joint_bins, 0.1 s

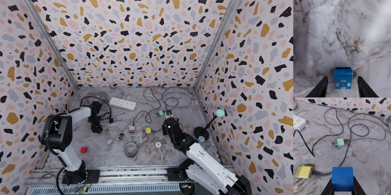R joints 32 48 32 -23 23 13, 266 -218 170, 82 2 -58, 11 -99 13, 29. L joints -7 104 63 -50 0 66, 301 268 22, -1 0 -100, -96 -28 1, 51. Camera -135 -52 887, 65 -4 -76, -3 -100 3

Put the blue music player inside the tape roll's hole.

128 128 128 128 128 128 63 128 128 128 128 128 128 139
